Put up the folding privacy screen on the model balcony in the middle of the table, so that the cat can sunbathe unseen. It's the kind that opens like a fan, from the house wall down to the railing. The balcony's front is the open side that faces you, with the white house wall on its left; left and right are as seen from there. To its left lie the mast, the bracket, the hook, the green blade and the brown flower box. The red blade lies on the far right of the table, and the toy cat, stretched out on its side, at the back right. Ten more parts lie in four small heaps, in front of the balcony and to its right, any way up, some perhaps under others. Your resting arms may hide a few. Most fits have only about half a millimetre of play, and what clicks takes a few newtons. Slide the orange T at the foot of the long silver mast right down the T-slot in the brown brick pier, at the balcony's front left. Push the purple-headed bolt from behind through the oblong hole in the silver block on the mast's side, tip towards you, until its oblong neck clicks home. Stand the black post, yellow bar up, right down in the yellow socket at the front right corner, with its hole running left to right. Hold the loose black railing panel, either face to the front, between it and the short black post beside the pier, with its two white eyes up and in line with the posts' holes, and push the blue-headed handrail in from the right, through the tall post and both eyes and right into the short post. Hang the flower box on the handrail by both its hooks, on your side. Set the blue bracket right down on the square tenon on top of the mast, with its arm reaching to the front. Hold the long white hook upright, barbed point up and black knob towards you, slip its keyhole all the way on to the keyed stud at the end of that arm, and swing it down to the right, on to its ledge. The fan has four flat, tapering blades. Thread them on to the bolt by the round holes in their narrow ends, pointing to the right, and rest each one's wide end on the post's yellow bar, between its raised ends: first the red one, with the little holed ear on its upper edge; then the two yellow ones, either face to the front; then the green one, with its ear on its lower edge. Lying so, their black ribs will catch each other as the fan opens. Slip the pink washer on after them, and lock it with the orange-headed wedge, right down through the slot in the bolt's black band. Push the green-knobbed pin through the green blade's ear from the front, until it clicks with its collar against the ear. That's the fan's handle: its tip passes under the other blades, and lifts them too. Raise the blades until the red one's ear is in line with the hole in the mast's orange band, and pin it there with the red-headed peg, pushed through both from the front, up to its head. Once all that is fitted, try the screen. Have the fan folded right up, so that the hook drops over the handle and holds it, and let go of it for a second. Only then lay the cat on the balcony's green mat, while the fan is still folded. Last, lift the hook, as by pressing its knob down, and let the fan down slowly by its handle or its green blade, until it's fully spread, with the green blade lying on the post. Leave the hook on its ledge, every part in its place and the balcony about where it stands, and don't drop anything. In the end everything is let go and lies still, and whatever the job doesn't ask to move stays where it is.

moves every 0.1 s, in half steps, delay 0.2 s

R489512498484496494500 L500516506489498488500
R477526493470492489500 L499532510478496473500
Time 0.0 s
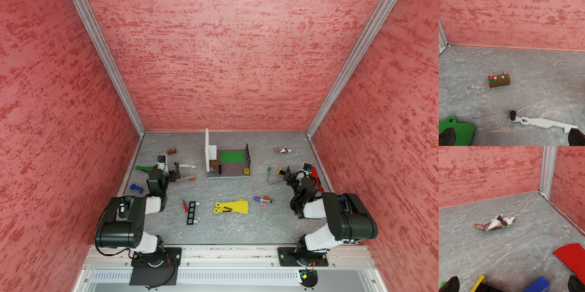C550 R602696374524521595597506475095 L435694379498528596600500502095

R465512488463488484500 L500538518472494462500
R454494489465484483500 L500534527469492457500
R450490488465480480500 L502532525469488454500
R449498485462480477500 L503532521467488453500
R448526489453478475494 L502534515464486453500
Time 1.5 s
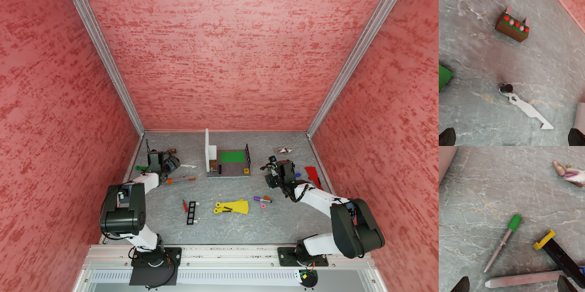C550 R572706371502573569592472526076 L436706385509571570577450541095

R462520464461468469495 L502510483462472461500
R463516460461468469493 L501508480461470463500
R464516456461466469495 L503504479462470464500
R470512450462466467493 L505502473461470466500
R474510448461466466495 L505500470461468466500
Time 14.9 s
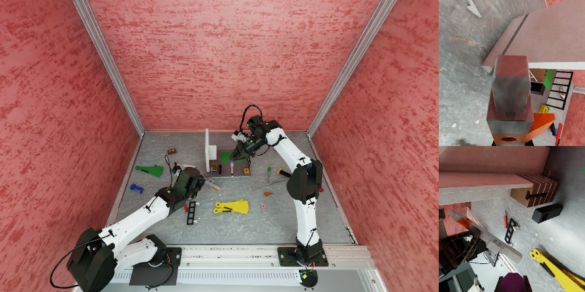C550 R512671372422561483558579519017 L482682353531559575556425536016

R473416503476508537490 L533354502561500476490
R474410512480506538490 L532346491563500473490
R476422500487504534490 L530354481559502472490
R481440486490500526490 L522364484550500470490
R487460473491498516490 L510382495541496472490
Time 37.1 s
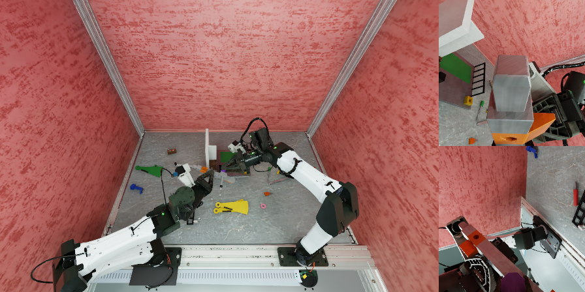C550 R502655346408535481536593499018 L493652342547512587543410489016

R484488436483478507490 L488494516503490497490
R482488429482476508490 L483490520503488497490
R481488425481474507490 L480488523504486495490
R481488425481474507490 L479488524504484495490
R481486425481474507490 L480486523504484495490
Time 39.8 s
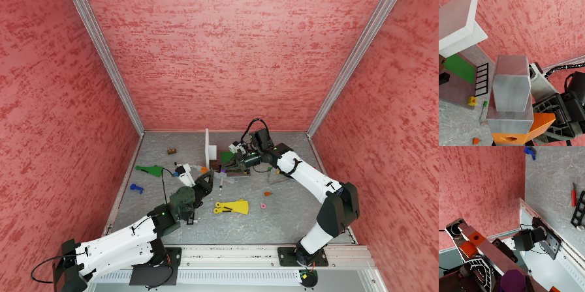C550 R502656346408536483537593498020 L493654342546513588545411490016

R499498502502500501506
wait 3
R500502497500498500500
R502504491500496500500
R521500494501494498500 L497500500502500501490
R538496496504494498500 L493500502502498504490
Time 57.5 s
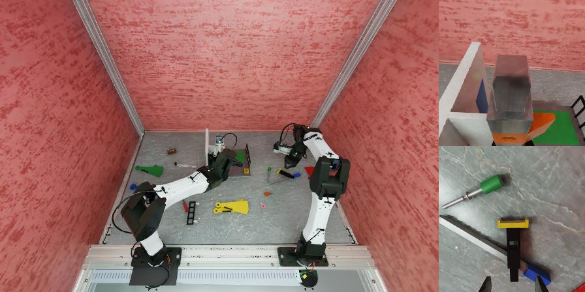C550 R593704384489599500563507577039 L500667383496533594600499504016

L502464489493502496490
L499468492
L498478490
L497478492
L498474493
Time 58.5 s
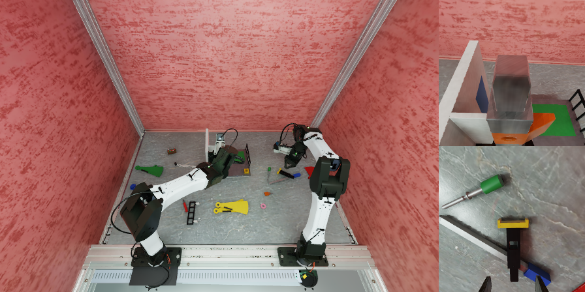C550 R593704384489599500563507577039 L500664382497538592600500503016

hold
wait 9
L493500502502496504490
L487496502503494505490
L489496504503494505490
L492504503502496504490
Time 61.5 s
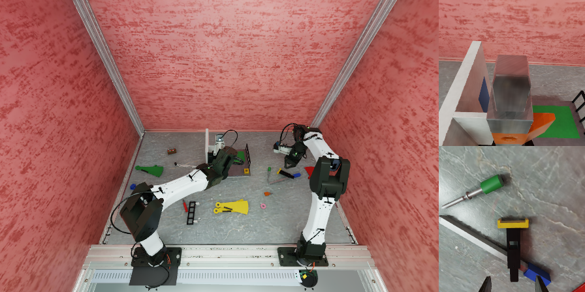C550 R593704384489599500563507577039 L500666382496537593600502504016

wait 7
L503498497
L504496495
L504496495
L504496495
L504496495
L503496497
hold
hold
hold
L501496498
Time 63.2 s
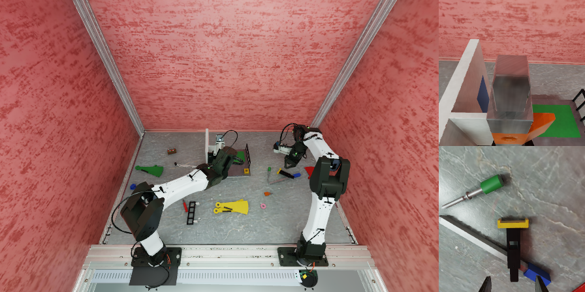C550 R593704384489599500563507577039 L500667383496538593600502503016

L500496500
L500494500
L500496500
L500496500
L500496500
L502496501
L502496501
L502496501
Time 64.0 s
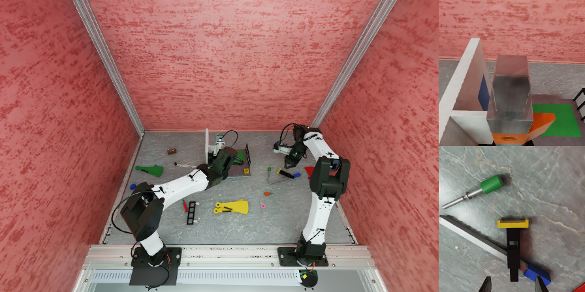C550 R593704384489599500563507577039 L500667383496538592600503503016

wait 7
L504498501
L504500501
hold
L502504501
L499506502
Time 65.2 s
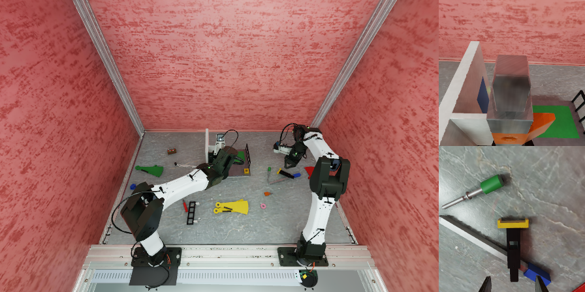C550 R593704384489599500563507577039 L500666383496537593600502503016

L499506502
L499506502
L499506502
L499506502
L499506502
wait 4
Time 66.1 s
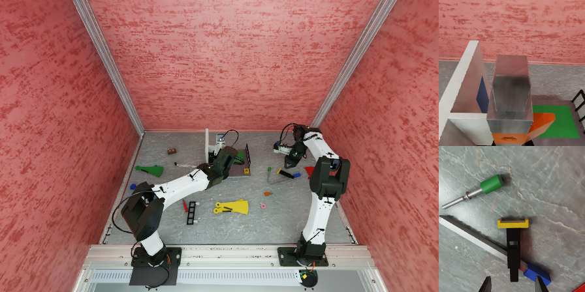C550 R593704384489599500563507577039 L500666383496537593600502503016

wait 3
L500502500
L497502500500500497490
L496504502
L499508502
L497510500
L498512499
L498514499
L497512500
L497512500
L497514500
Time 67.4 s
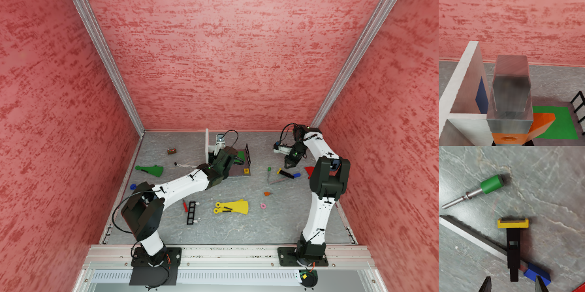C550 R593704384489599500563507577039 L500666383496537593600501504016

L498516499
L498514499
L497510500
L500508500
L500508500
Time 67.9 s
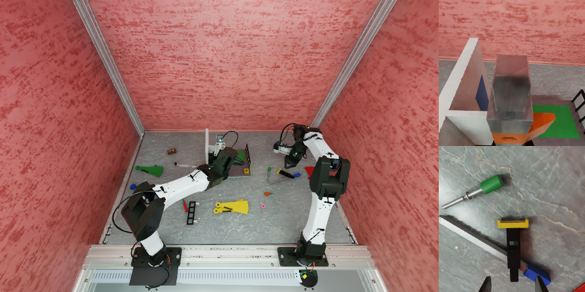C550 R593704384489599500563507577039 L500667383496537593600501504016

L500506500
L502508501
L502510501
L499508502
L497506503
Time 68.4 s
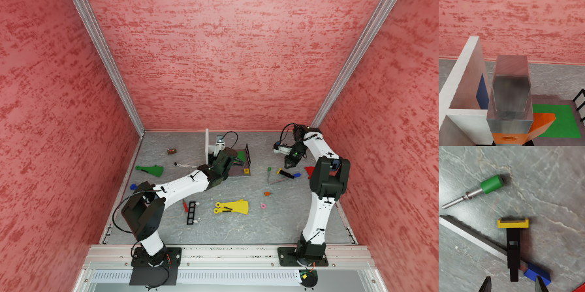C550 R593704384489599500563507577039 L500668383496537593600501504016

L497508503
L497512503
L497512503
L497514503
L497516503
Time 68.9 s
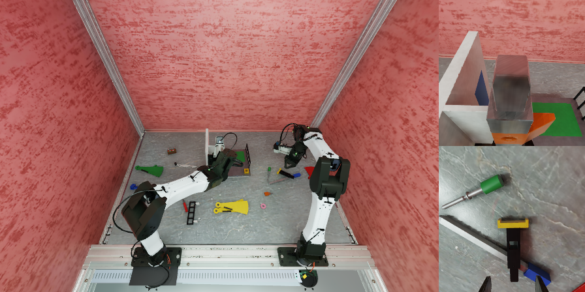C550 R593704384489599500563507577039 L500670383496538593600501503016

L497512503
L497514503
L497514503
L497512503
L497514503
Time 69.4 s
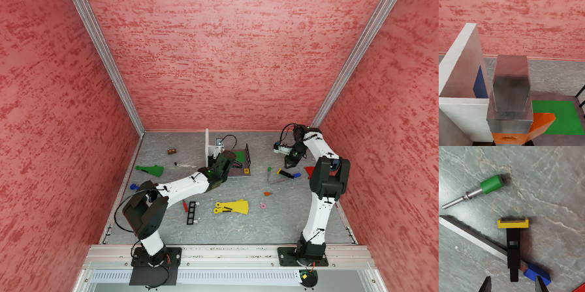C550 R593704384489599500563507577039 L500673383497538593600501503016

L497514503
L497512503
L497514503
L496514502
L496516502
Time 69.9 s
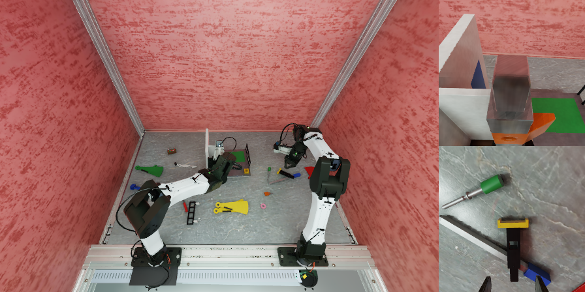C550 R593704384489599500563507577039 L500676383497538593600500503016

L496510502
L496508502
L500500500
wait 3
R495528506503498500500 L500500500500500500514
R488558511504496498500
R491554511
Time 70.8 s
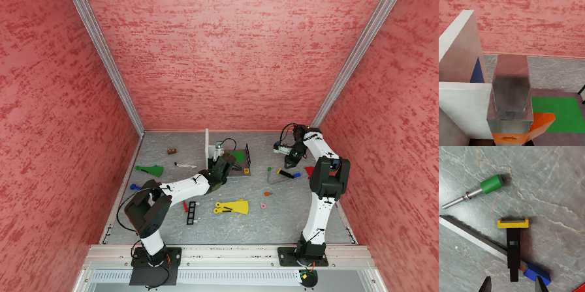C550 R593704384489599500563507577039 L500677383497537593600500503016

R489550509 L498504499
R491550508503498500500 L498506499
R493544502 L494508498497498503500
R495528506 L490510496496496505500
R495518509 L491500476497496503500
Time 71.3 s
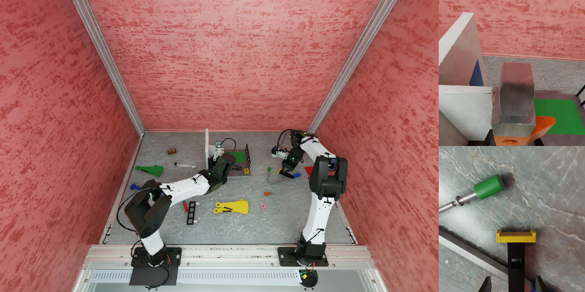C550 R592713382489599499563507578039 L500676383497536593600499503028

R495518503 L496492456
R494518500 L494492458
R496518502 L497482452499500502500
R495516503 L494478455
R496516502498500499500 L494480455499500502500
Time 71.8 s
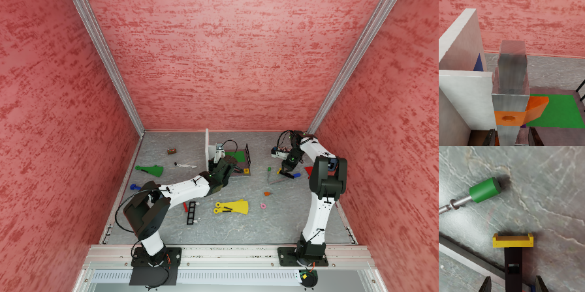C550 R592714383489599501563506578039 L500676380496537593600500504028

R496520502 L493486465
R499524502 L488496477
R500528500 L486502485
R502530501 L488502487
R502528501 L489500488
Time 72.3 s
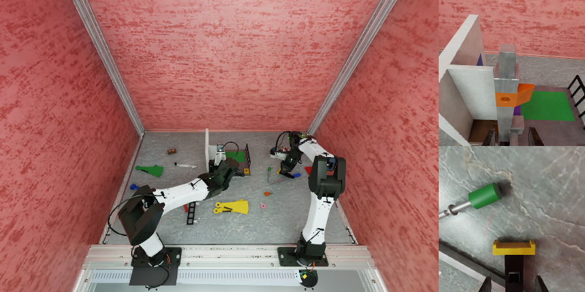C550 R591715384489599501562506578039 L501673375497536593600499503028

R501526498 L489498488
R501526496 L492498491
R500526494496500499500 L495496493
R500520497 L498498496
R500514500
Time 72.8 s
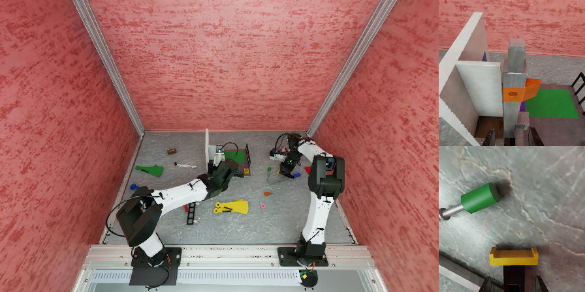C550 R591719383489599501562506578039 L500673374496537593600500504028

R501512498
R501510498
R501510498497500500486
R501510498497500500486
R501508498498500499492
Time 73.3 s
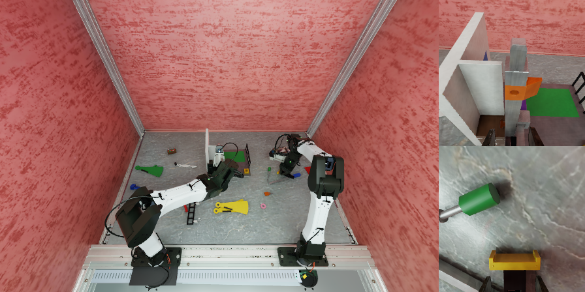C550 R591720383489599501562506578036 L500673373496537593600500504028

R501504498
hold
hold
R501500498498500499475
R501500498498500499475
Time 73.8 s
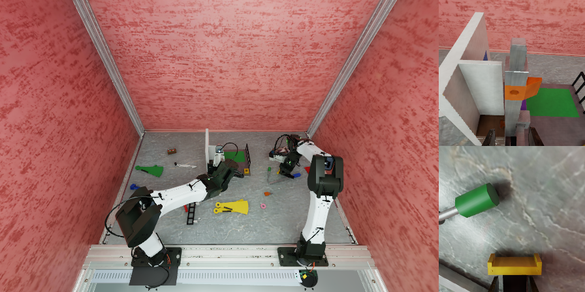C550 R591721383489599500562507578026 L500673373496537593600500504028

R501500498498500499483
R501500498500500500483
R501500498500500500483
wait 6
R495470496500496503490
R490442494499492507490
R503414497506492508490
R516390506516490509490
R526406483522490511490
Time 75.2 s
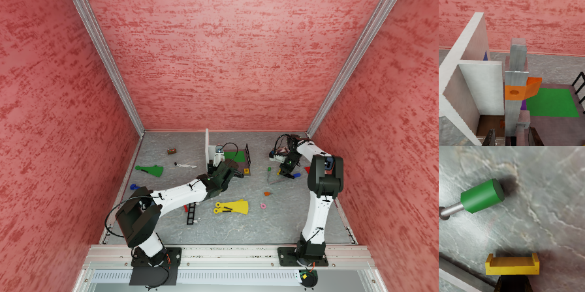C550 R591720382489599498561509578018 L500673373496537593600500504028

R535428456524488513490
R533454438519488511490
R525474437519486511490
R517482444522484511490
R515480447525486511490
